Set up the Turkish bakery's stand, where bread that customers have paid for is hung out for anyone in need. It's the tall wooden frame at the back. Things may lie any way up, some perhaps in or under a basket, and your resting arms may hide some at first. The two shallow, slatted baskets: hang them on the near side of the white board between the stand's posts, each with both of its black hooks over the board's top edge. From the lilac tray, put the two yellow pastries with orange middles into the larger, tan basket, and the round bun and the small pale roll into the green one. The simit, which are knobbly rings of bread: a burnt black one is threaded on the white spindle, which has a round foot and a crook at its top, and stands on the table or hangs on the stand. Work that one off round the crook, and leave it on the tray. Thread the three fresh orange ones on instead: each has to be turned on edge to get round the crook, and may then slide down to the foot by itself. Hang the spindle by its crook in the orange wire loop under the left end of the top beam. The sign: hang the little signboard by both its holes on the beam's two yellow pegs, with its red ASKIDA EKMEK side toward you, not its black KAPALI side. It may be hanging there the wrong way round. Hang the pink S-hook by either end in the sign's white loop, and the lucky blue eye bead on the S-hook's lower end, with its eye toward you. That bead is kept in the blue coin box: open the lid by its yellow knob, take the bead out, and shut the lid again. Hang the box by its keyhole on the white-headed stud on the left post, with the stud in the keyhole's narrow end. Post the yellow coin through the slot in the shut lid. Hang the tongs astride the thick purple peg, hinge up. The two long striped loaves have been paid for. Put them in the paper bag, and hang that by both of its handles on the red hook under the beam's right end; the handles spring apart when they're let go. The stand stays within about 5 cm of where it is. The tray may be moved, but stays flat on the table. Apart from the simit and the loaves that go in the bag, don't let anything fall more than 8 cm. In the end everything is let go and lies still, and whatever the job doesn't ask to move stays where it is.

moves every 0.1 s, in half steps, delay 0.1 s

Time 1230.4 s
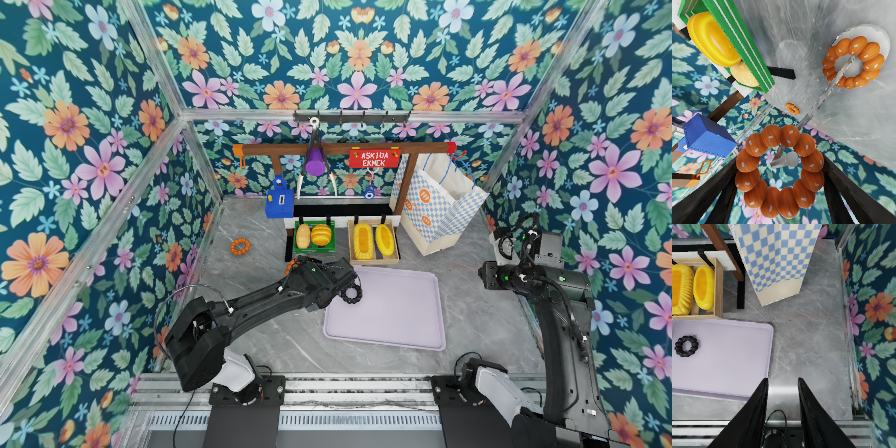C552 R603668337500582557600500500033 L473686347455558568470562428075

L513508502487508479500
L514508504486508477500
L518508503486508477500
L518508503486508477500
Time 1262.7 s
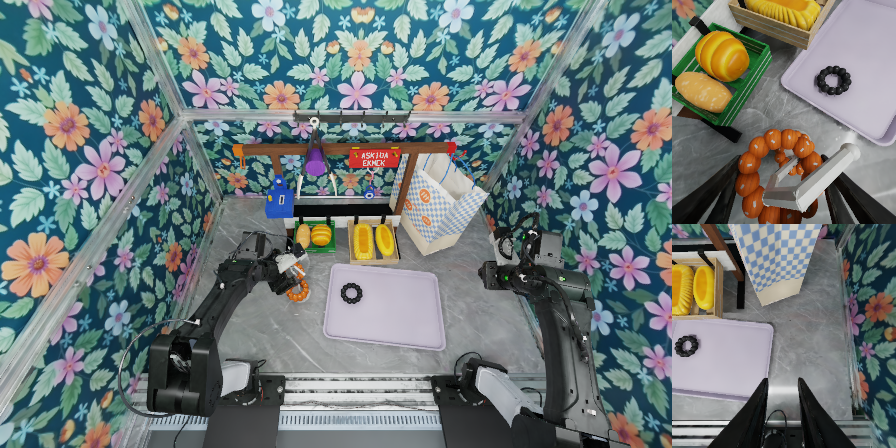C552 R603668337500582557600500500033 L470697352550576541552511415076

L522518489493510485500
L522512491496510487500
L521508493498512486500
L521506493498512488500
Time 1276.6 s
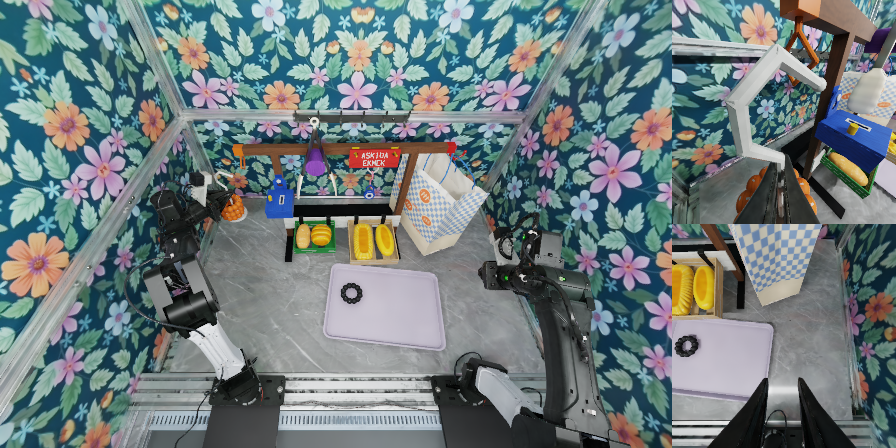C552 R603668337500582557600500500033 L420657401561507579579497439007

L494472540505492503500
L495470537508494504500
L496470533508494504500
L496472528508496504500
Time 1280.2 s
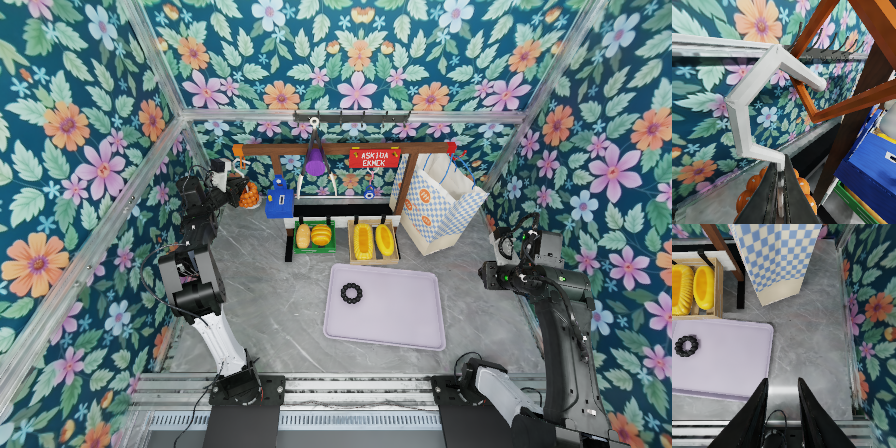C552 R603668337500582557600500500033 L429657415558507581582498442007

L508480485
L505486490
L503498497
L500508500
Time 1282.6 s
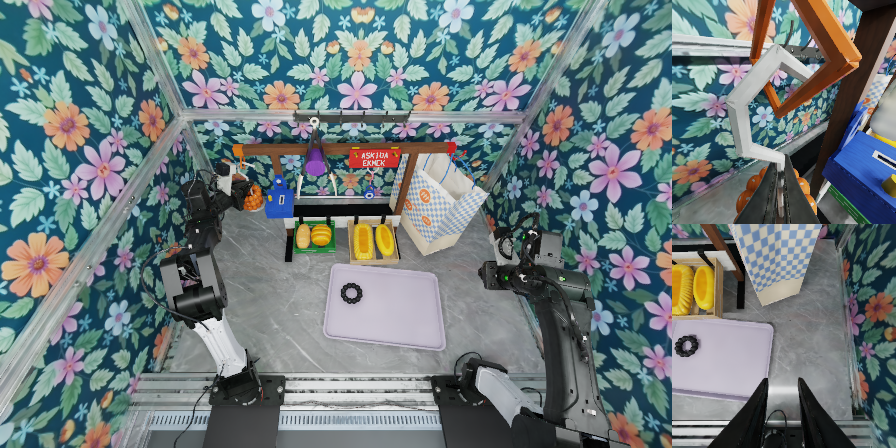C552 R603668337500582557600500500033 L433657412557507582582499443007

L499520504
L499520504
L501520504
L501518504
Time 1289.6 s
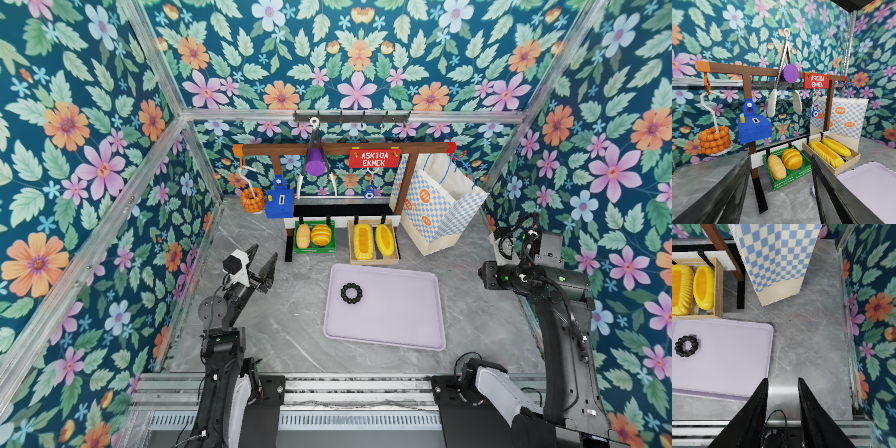C552 R603668337500582557600500500033 L456655345542479588590499457059

hold
hold
hold
hold
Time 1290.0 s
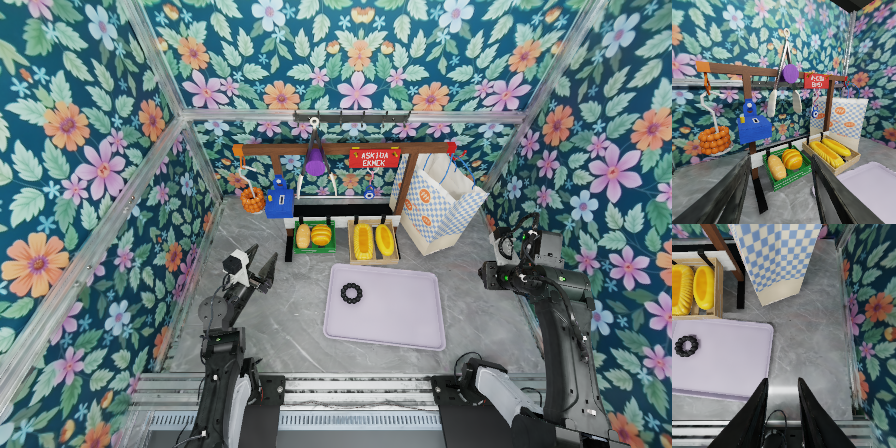C552 R603668337500582557600500500033 L456655344542479588590499457059

hold
hold
hold
hold
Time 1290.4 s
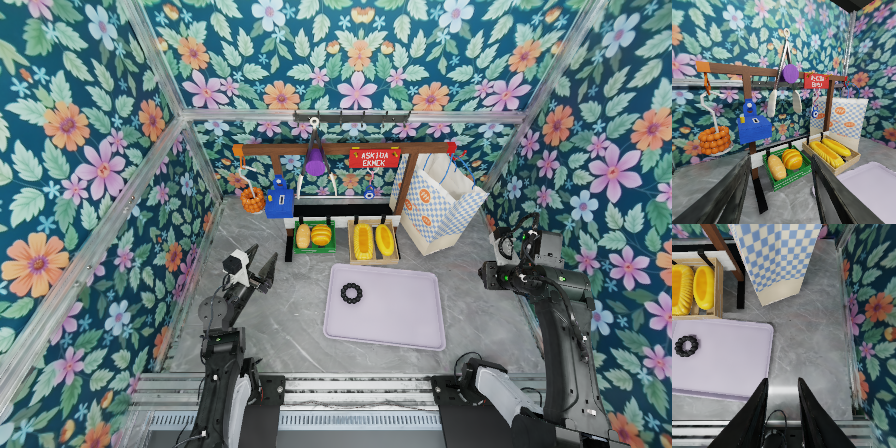C552 R603668337500582557600500500033 L456655344542479588590499457059

done
